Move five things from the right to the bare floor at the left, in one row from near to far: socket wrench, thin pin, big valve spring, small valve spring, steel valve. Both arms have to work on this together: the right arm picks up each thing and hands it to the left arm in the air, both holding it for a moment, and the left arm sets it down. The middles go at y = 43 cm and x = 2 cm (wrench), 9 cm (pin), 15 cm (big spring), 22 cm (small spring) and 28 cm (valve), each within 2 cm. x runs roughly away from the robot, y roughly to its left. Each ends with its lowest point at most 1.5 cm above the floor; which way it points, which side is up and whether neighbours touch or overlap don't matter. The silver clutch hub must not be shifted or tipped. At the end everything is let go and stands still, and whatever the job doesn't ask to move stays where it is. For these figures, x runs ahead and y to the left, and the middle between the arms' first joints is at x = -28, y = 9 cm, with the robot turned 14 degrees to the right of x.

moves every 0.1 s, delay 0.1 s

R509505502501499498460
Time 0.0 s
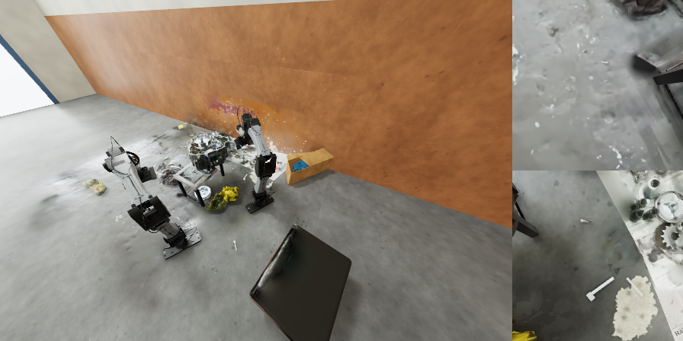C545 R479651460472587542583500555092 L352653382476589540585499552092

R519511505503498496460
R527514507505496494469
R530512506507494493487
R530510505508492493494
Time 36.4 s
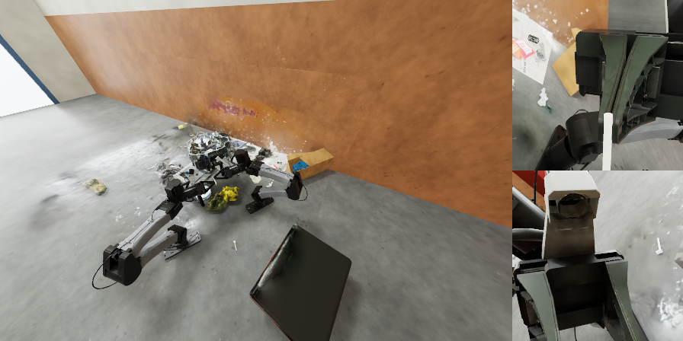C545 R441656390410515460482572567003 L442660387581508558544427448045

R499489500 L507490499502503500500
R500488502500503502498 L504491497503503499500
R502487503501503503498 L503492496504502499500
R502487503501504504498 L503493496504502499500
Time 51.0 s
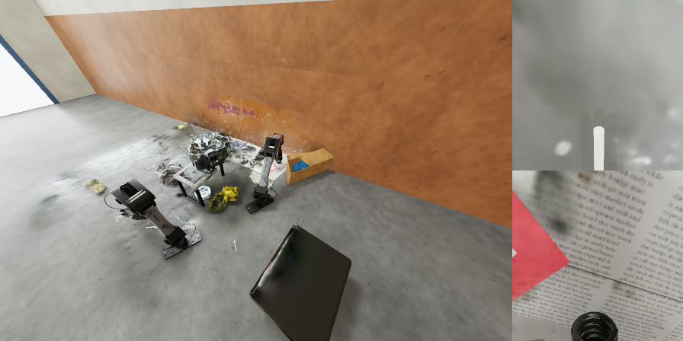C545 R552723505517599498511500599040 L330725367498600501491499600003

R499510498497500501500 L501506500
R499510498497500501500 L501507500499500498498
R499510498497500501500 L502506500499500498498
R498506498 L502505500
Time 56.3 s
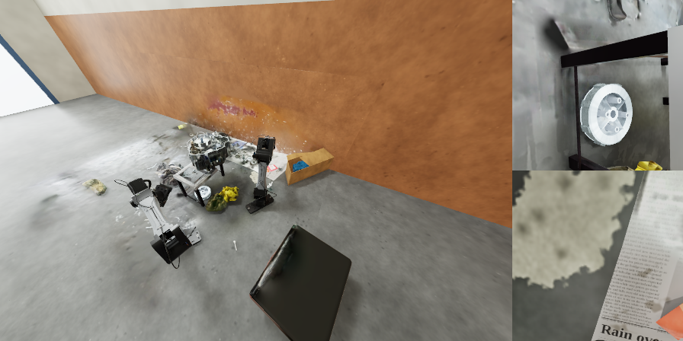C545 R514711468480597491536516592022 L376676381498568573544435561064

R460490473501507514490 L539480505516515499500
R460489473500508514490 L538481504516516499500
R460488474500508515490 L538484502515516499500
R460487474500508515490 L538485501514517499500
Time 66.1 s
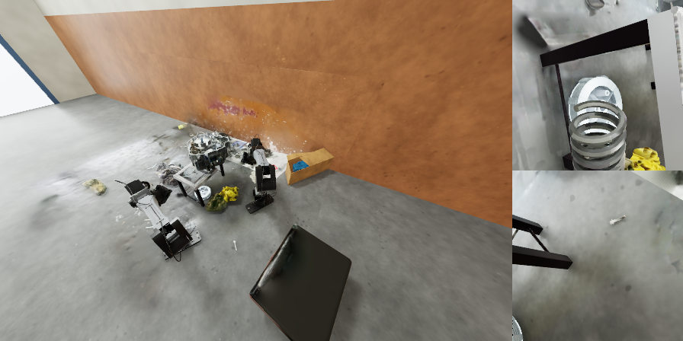C545 R478685461448573544585550519037 L374679384507566575549433555022

R529519537494518489500 L464521494485488498490
R530518538495518489500 L464519494485488498490
R530518537495519489500 L464519494485488498490
R531519536494519489500 L463519493486487498490
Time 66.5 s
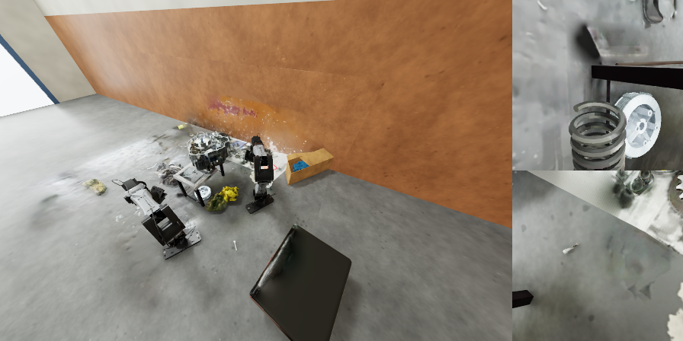C545 R484691472461579547591542503037 L363687383502578562540442571022

R531519536494519489500 L463519493486486498490
R532519536495519489500 L462518493486486498490
R532518536495519489500 L461518493486485497490
R533518535496520489500 L461519493486485498490
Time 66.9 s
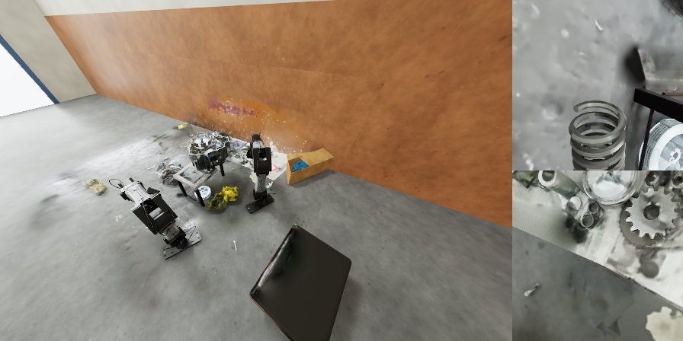C545 R490696484475585547593534486037 L353695382499587548531454583022

R533519535496520489500 L461519493487484498490
R533519534496520489500 L462519492487484498490
R534519535496520488500 L461519491487484498490
R534519535497520488500 L462520491486484498490
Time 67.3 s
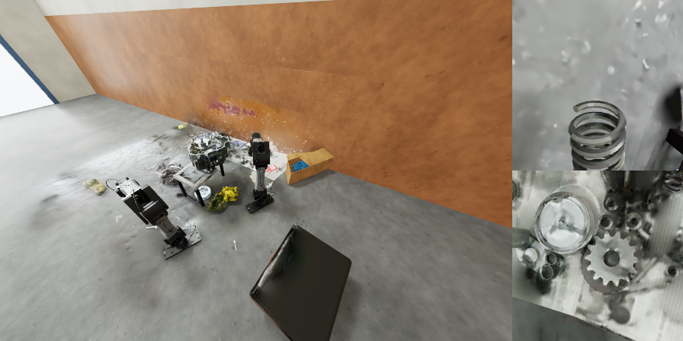C545 R496702495490588546592526470037 L342702381497594535520467592022

R535519534498520488500 L462520491486483499490
R534519531498519488500 L464520491487484500490
R532517527498518489500 L467518490488485500490
R529514523499516490500 L472515490490486500490
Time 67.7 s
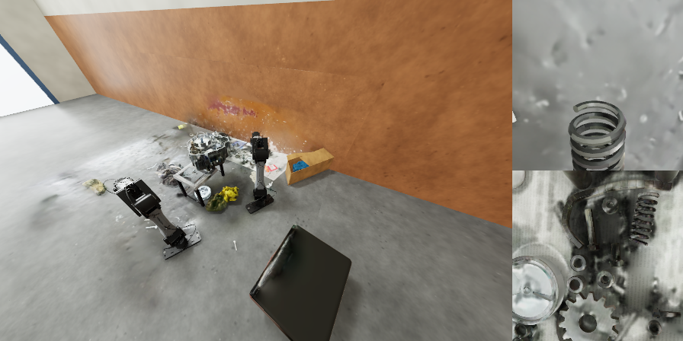C545 R503707507505590544588517455037 L331709381495598521509480597022

R526512518499514491500 L476512490492487500490
R524511513498512492500 L480509491493489500490
R520510508498509493500 L485506492495491500490
R519510505498508494500 L487506492495492500490
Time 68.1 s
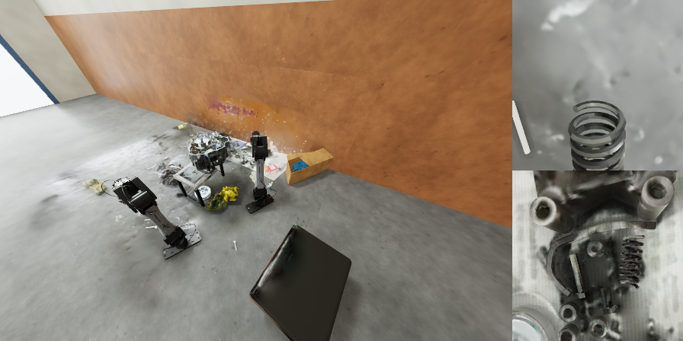C545 R507709514514589544584513447037 L325712380493599513502487599022

R518510504497508494500 L489505492496492499490
R518510504497508494500 L489506492496492499490
R518511504497507494500 L490506491496492499490
R517511503497507494500 L491507491496492499490
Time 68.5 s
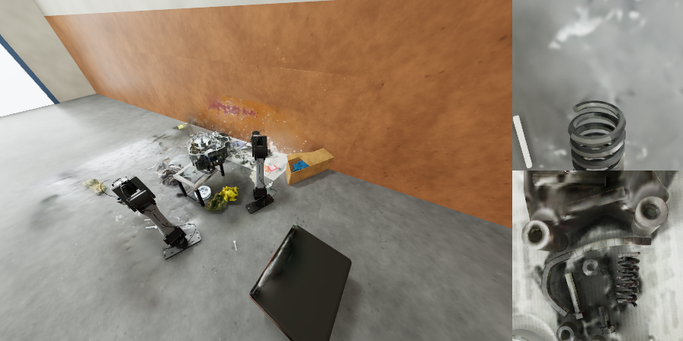C545 R508710516517588543582511444037 L322714380492599510499490599022

R517511503497507494500 L491506491496492499490
R516510500497506495500 L493505492496493499490
R514509498497505495500 L494503492497494499490
R513507497497504496500 L496502492498495499490
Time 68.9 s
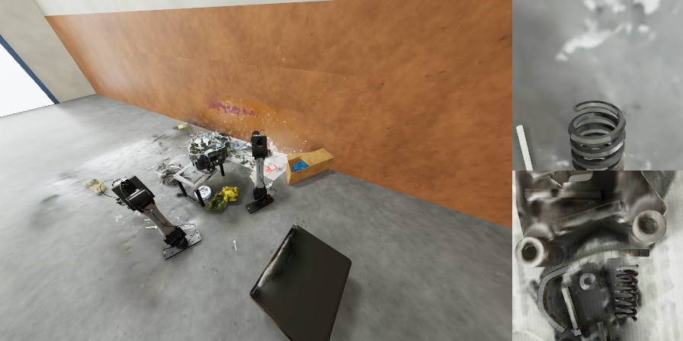C545 R510711519520588543580510441037 L320715379491599507496493600022

R513507497497504496500 L497502493498495498490
R512508496497504496500 L498502493498495498490
R512509496497504496500 L497502493499495498490
R510507496497503497500 L499502493499496499490
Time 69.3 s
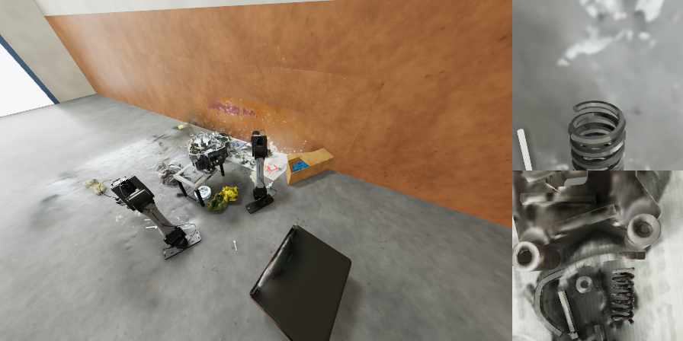C545 R510711519522588543580509440037 L320715379491599506495493600022

R507505497498502498500 L499501496
R504501499
hold
hold
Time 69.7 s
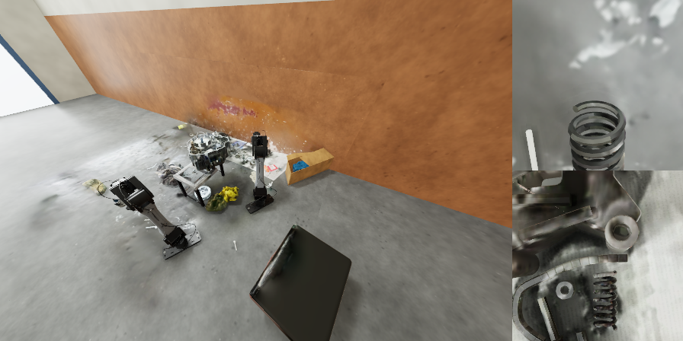C545 R513713518525588540578506438037 L319715378491599505491494599022

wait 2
R500510501498500500500 L501508500499500497490
R501519501496500500500 L501515499497501496490
R501518501496500500500 L501514500498500496490
R501518501496500500500 L501512500498501497490
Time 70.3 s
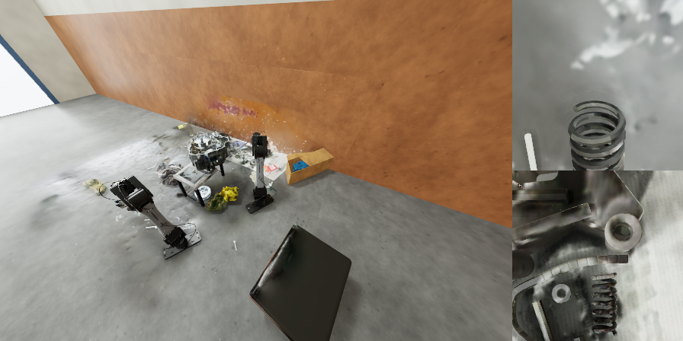C545 R513716518526589537578504438037 L320719377495600503491497600022

R501513503 L499509501499501498490
R501513503498500500500 L499510501499500498490
R502513503 L499509501499500498490
R501509503499500500500 L499505501
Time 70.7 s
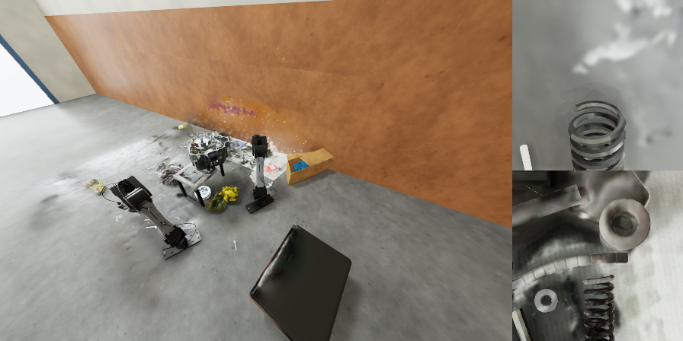C545 R514722518526591533578501437037 L320723377499600501491499600022

R501506504 L498504502500501499490
R501505505500500500500 L498504502
R501507504 L499506501499500499490
R501509504499500500500 L499506501499500498490
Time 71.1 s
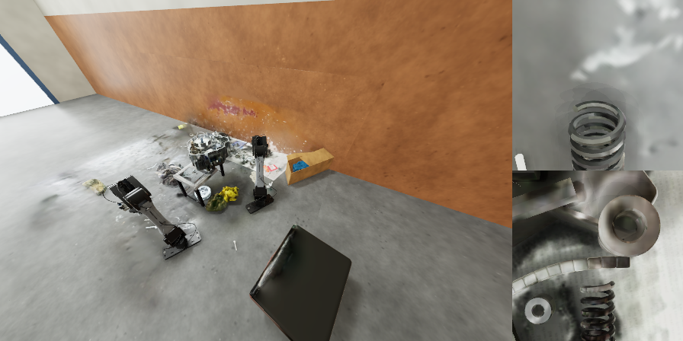C545 R514724518526591532578500437037 L320724377500600500491500600022

R501509503 L499505501
R501505503 L499503501
R500502502
R500501502 L499500501500501500523
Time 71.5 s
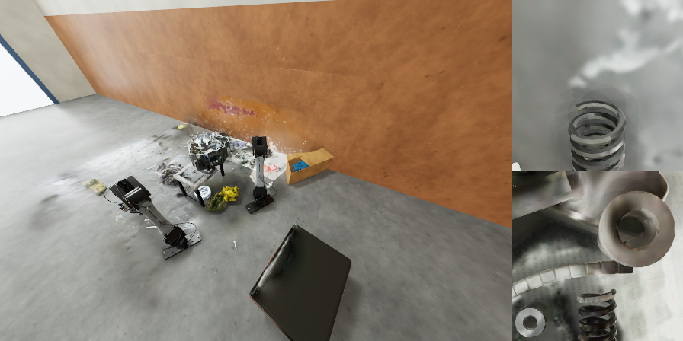C545 R514727518526592530578499437037 L320726377502600499491502600022

R500501502 L499500501500501500523
R500501502 L500500501500501500519
R500501502
hold
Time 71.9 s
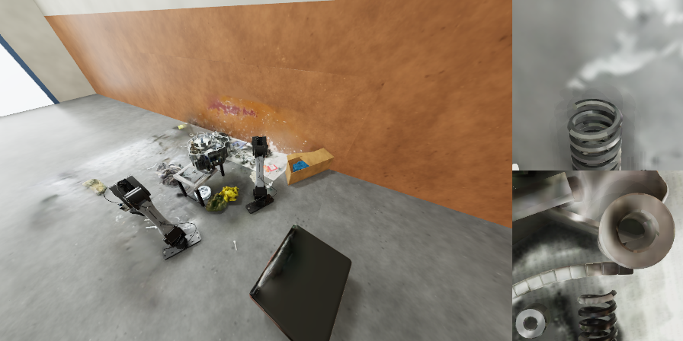C545 R514727518526592531578499437037 L320726377501600499491501600044

hold
hold
hold
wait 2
R500501500499500500464
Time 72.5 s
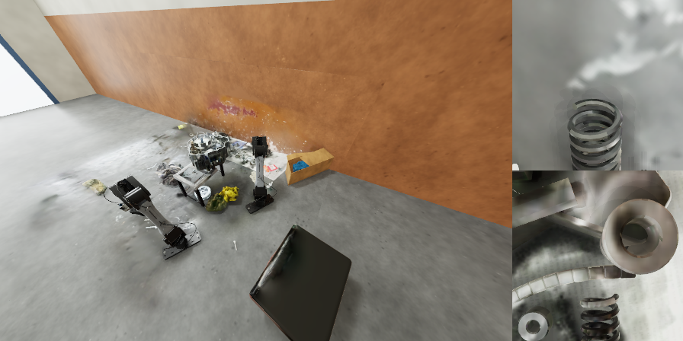C545 R514727519526591531577499437037 L320726377501600499491501600044

R500501500499500500464
R500501499499500500484
R500500498499500500484
R500500498499500500484
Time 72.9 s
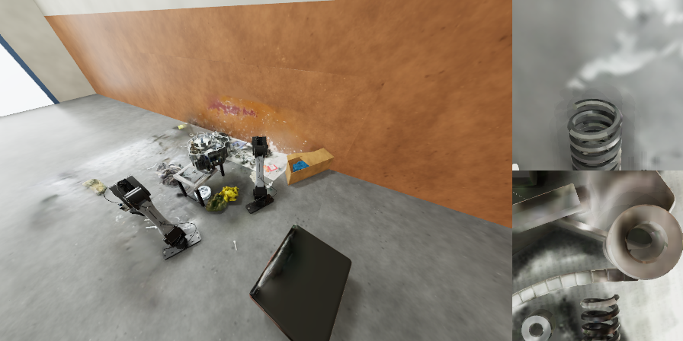C545 R514727519526591532577500437017 L320726377501600499491501600044

hold
hold
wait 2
R497488502502499500490 L498492501502499502500
R495476505506499500490 L496483502503499505500
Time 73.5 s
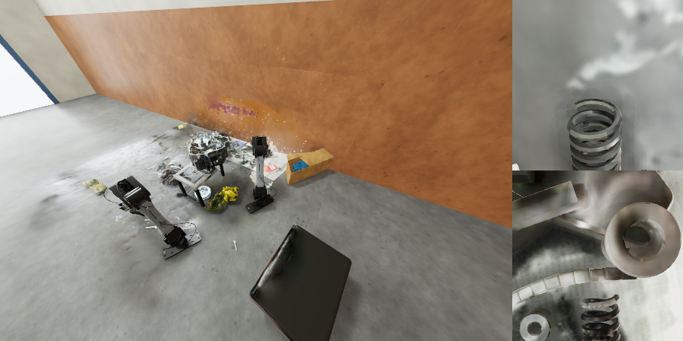C545 R514727519526591531577499437017 L320726377502600499491502600044

R491457508510498500490 L494470504506500508500
R488438511515497501490 L492458506508500512500
R482430500516493504490 L502448509513502513500
R476431487515489507490 L514448510515504512500
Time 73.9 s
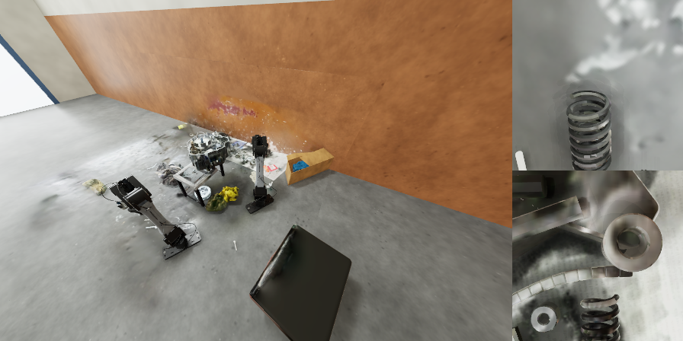C545 R514720520526590535578502437017 L318720378496600502492497600044

R471451474510486509490 L529457510517507508500
R470471469506484510490 L536466513518509505500
R474485476503487508490 L532478513514508502500
R474488476503487508490 L532478514514508502515
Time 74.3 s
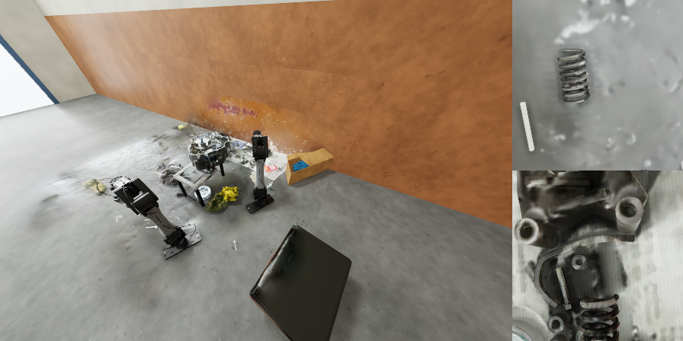C545 R510707514517588544582512444017 L323707379486598515496485599044

R473487473504486509490 L535476514515509503515
R476485476504487509490 L532477513514508503507
R475482476505487509490 L532473513516508503500
R474484474506486510490 L535474513516509503500
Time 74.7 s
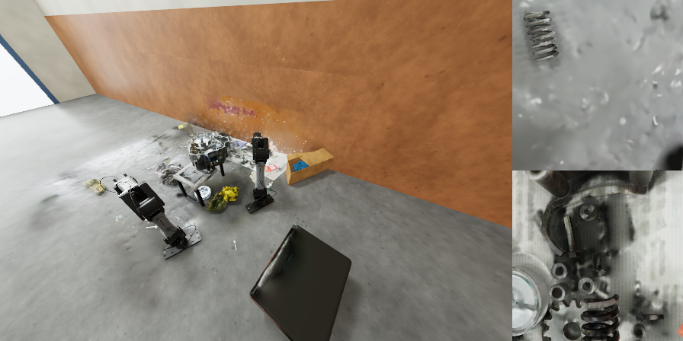C545 R505707504505589545586518453017 L333700382484595528504472596058

R476487475505487509490 L534477511514508502500
R475486475506487509490 L534474512515509503500
R473486473506486510490 L537474511516509503500
R476487475505487509490 L533479509514508502500
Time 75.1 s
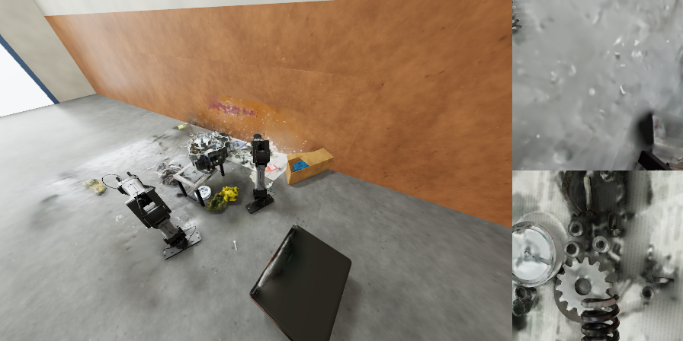C545 R501705496495589546589525461017 L341692384483590540513461591058

R474486474507486510490 L534477510515508502500
R472487471507485510490 L536477510516508502500
R475489474506487509490 L532481509514507501500
R474488473507486510490 L533477508515507501500
